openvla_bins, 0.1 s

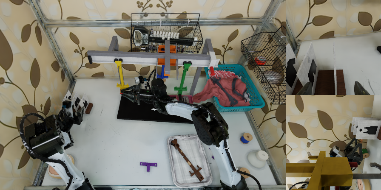R -99 -14 861, -99 -11 11, 2 62 79, 16. L -364 70 945, 18 -64 75, 98 16 -10, 56. Camera 881, -2 -62 -78

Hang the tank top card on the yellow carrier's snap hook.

128 128 128 128 128 128 17 129 125 132 128 128 128 152
